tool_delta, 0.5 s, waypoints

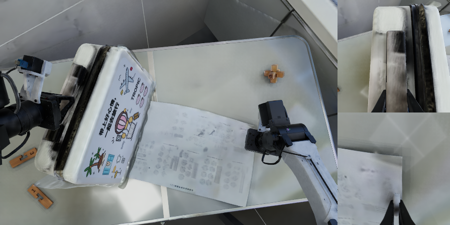R 288 827 57, 0 100 0, 97 0 -23, 8. L -246 579 146, 37 79 50, 93 -27 -26, 27. Camera 863, 0 98 19, 100 0 0

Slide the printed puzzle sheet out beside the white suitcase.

R518525500500500500492 L500499500500500500473
